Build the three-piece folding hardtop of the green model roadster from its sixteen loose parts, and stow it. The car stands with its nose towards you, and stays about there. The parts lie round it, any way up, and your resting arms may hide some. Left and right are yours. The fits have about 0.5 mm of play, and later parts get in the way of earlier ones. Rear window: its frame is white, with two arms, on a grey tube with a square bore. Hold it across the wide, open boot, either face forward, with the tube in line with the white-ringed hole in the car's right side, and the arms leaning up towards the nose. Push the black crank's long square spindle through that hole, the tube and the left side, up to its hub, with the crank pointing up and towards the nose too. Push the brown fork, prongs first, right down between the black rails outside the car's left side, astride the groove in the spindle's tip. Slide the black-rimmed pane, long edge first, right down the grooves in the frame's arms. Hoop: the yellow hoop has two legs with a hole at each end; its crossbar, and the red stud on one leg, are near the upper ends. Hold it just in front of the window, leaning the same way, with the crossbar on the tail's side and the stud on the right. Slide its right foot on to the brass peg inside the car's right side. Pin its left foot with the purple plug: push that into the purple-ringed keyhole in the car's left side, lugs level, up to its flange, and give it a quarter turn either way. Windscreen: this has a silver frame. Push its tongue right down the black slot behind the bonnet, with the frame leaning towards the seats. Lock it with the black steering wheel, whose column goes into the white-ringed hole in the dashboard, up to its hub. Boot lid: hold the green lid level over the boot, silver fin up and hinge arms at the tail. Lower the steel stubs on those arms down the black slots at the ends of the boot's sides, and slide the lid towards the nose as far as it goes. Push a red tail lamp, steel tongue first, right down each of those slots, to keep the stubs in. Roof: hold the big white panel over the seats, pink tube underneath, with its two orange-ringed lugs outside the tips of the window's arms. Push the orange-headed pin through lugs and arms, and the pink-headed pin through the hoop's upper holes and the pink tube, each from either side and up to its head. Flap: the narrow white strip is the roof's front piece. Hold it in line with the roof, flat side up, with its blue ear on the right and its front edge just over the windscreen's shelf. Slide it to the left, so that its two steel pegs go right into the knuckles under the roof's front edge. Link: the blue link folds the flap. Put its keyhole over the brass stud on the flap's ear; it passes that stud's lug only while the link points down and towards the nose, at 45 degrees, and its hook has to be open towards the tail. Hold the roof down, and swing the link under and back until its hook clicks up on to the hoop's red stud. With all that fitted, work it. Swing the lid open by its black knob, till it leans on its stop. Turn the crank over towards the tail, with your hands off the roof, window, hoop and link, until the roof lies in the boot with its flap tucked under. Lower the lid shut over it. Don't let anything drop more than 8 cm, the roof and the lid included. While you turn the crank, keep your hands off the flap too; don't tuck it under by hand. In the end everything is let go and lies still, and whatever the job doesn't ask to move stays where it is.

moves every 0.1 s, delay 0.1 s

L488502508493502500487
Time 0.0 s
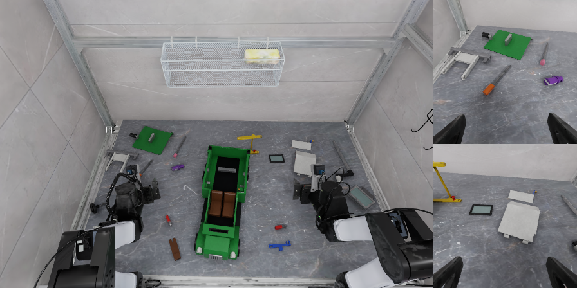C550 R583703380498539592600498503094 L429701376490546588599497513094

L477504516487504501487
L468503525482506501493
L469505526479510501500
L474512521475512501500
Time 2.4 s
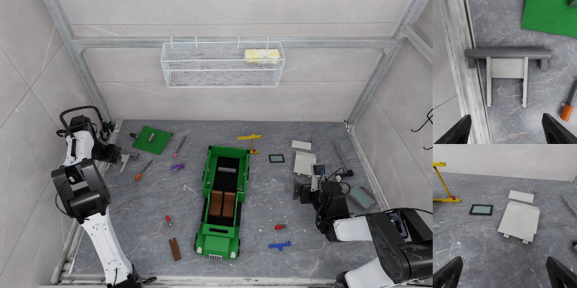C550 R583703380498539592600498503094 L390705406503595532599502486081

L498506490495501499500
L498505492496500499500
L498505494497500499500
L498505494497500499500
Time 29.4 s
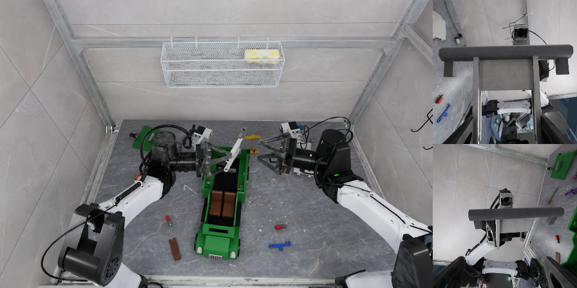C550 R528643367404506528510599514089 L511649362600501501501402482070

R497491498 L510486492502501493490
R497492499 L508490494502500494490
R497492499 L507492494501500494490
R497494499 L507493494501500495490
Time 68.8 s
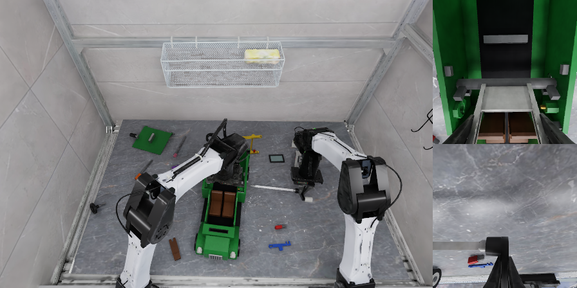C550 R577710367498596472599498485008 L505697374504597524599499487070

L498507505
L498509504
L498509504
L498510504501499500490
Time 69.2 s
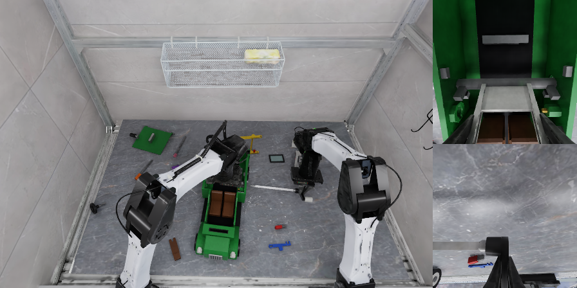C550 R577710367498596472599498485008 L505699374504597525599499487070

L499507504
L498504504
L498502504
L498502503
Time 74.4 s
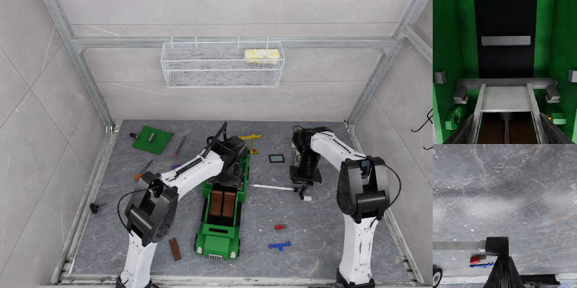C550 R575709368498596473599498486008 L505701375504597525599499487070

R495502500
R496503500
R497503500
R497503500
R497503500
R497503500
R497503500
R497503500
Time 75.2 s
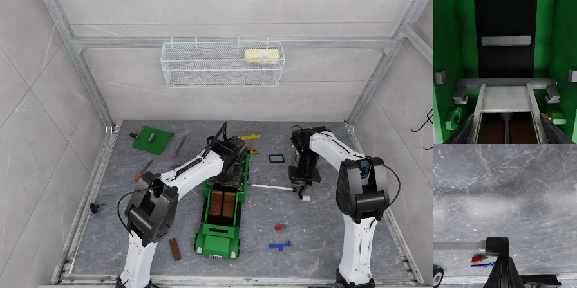C550 R574709368498596473599498486008 L505701375504597525599499487070

R498503500
R499503500
R500503500
R500503500
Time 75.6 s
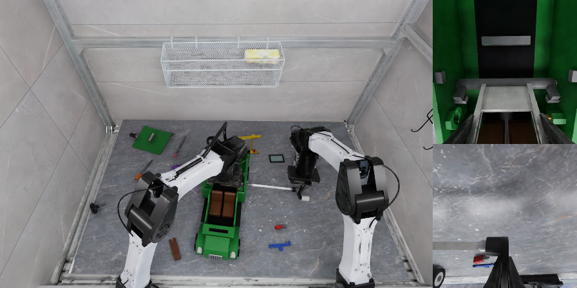C550 R574709368498596473599498485008 L505701375504597525599499487070

R500503500
R500503500
R500503500
R500503500
R500502500
R500502500
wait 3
R499501501
R498501501
R498500501
hold
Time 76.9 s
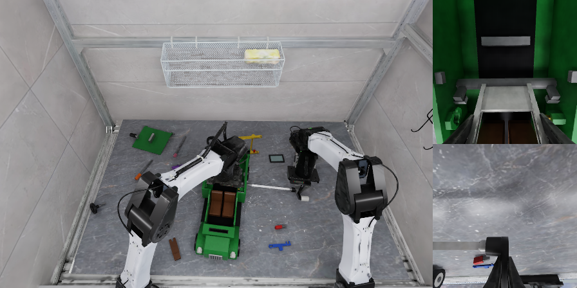C550 R573709368498596473599498486008 L505701375504597525599499487070

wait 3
R497500500
R494500501500501501493
R493500501
R492500500
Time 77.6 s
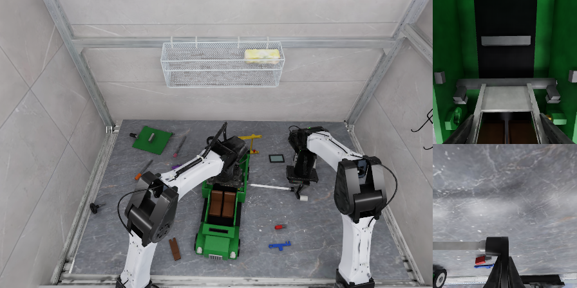C550 R572709369497596473599499485008 L505701375504597525599499487070

R491500500
R492500500
R492500500
R492500500
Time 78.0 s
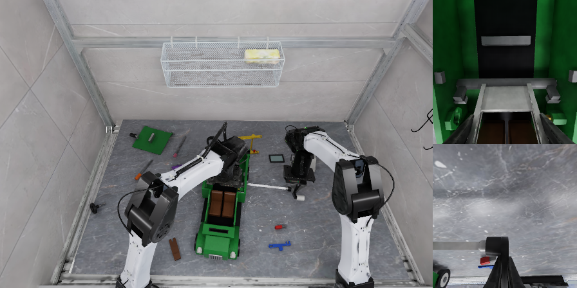C550 R570710369497596473599499485008 L505701375504597525599499487070

R492499500
R492499500
R492499499
R493499499
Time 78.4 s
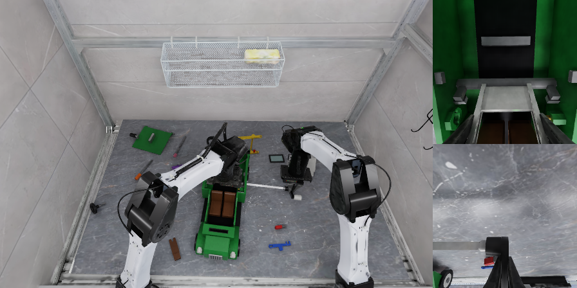C550 R567710369497596474599499485008 L505701375504597525599499487070

R492499500
R492499500
R493499499
R492499499
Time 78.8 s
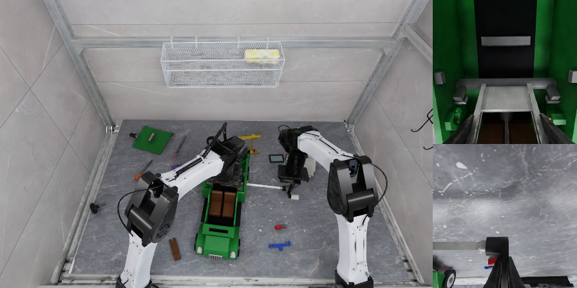C550 R564710370497596474599499485008 L505701375504597525599499487070

R492499499
R493499500
R492499499
R492499499
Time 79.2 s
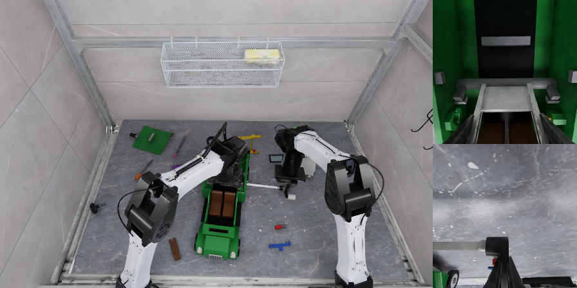C550 R562710370497596474599499485008 L505701375504597525599499487070

R492498500500501501493
R493498500
R493498500
R491498501500500502493
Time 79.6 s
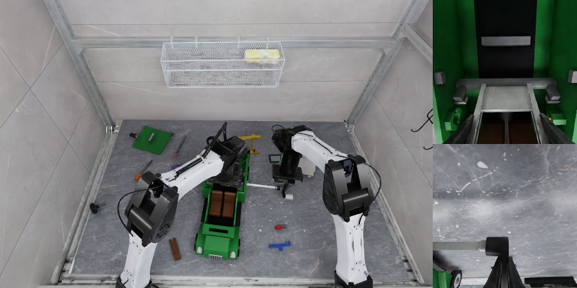C550 R560710370497596474599499485008 L505701375504597525599499487070

R490498501501500503493
R489498501501500504493
R489498502501500504493
R488498502501500504493
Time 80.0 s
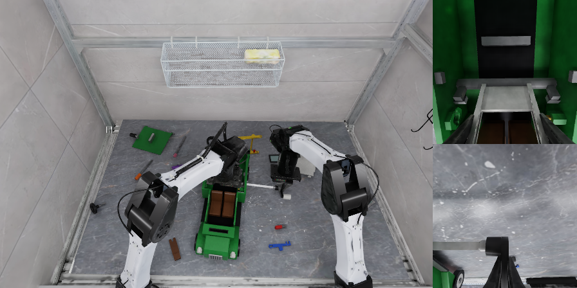C550 R558710370497596474599499485008 L505701375504597525599499487070

R486498503501500505493
R486497503501500505493
R485497504502500505493
R484496504502500505493
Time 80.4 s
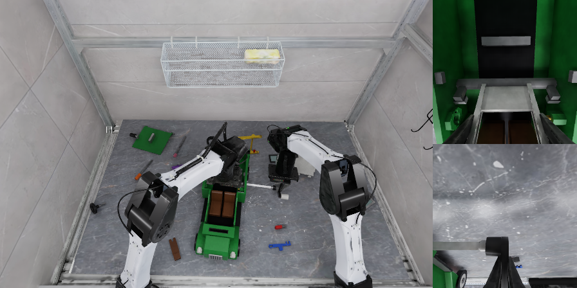C550 R556710371496596474599500485008 L505701375504597525599499487070

R485496503502500505493
R484496504502499506493
R483497504502499506493
R482497504502499506493
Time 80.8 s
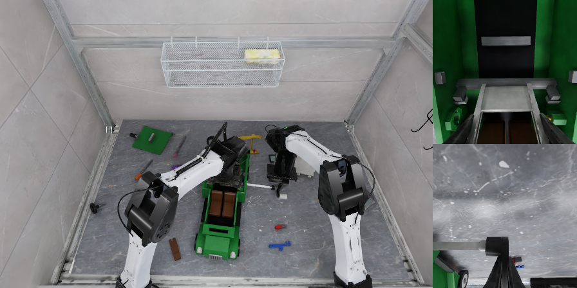C550 R555710371496596474599500485008 L505701375504597525599499487070

R480497504502500506493
R479497504502500506493
R480497505502500506493
R479497505502499506493
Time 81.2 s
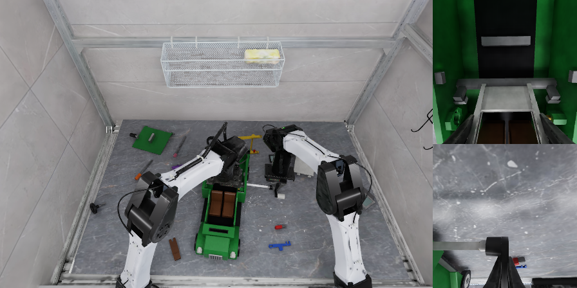C550 R552710371496596474599500484008 L505701375504597525599499487070

R479497505502499506493
R480497505502500506493
R480497505502500506493
R480497505502499506493
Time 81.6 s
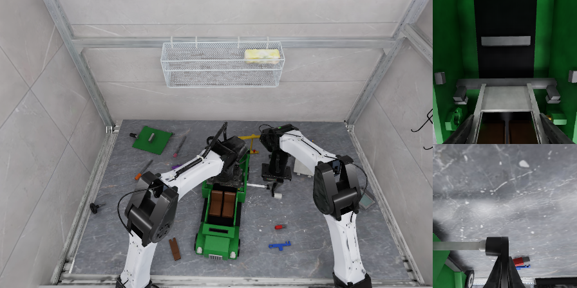C550 R550710371496596474599500484008 L505701375504597525599499487070

R480497505502499506493
R480497505502499506493
R479497505502500506493
R480497504502500506493
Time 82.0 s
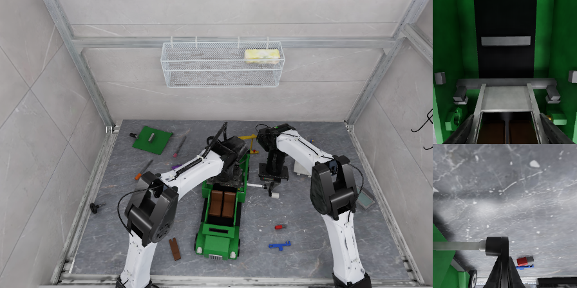C550 R547710372496596474599499484008 L505701375504597525599499487070

R480498504502499506493
R480498505502499506493
R480497505502499506493
R480497505502499506493
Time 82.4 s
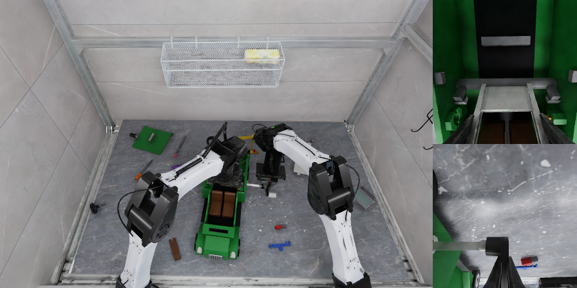C550 R545710372496596473599499484008 L505701375504597525599499487070

R479498505502499506493
R480498505502499507493
R480498505502499507493
R479498505502499507493
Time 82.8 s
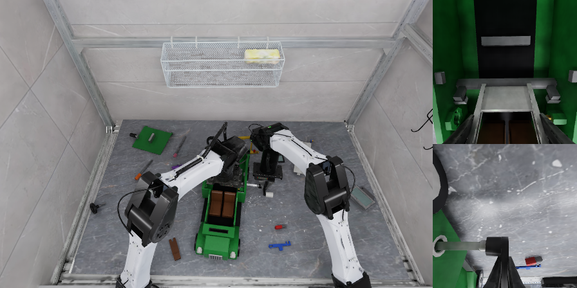C550 R543710372496596473599499484008 L505701375504597525599499487070

R479498505503499507493
R484498504502500505493
R490498503502500504493
R493498502501500503493
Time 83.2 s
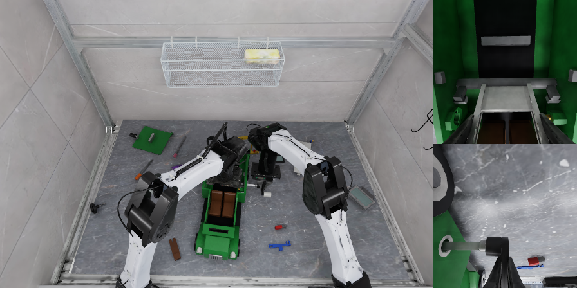C550 R541710372496596473599499484008 L505701375504597525599499487070

R497499501501500502493
R500499500500500501493
R503499500500500499493
R503499500
R503499500
R503499500
R503499500
R502499500
R502499500
R502499499
R502499499
R502499499
R502499499
R502499499
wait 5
R501499499500500500514
R501499499500500500512
R501499499500500500510
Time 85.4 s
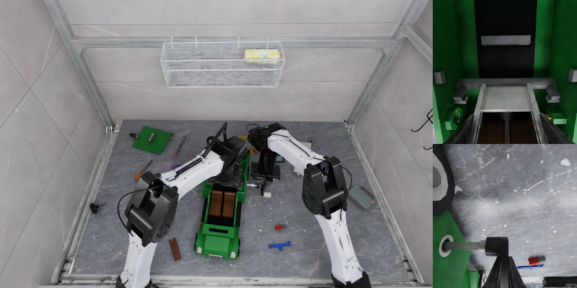C550 R541710372497596473599499484019 L505701375504597525599499487070

hold
R499498500
R497497500
R496490496
R497483492
R496476489
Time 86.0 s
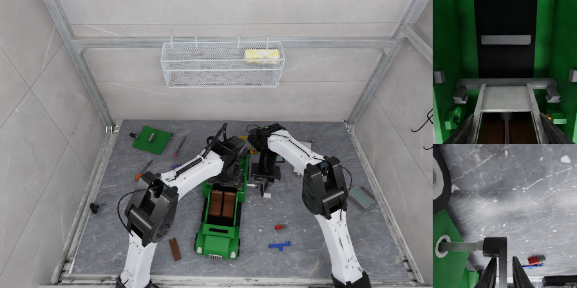C550 R542710371497596472599498484019 L505701375504597525599499487070

R495471487
R495468486
R495470485
R499465490503498506500
